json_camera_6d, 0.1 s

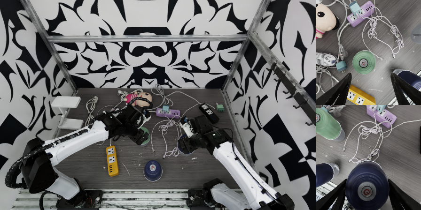R 146 180 775, -23 26 94, 87 -37 32, 81. L -92 141 805, 32 28 90, 72 54 -42, 88. Camera 883, 1 -63 -78
{"right": {"position": [0.146, 0.180, 0.775], "rotation": [-0.431, -0.891, 0.142, 0.873, -0.372, 0.317], "gripper": 0.081}, "left": {"position": [-0.092, 0.141, 0.805], "rotation": [0.612, -0.790, 0.032, 0.724, 0.544, -0.424], "gripper": 0.088}}

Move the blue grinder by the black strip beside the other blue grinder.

{"right": {"position": [0.136, 0.191, 0.758], "rotation": [-0.463, -0.882, 0.093, 0.848, -0.409, 0.337], "gripper": 0.068}, "left": {"position": [-0.095, 0.132, 0.820], "rotation": [0.600, -0.799, 0.032, 0.733, 0.533, -0.423], "gripper": 0.090}}
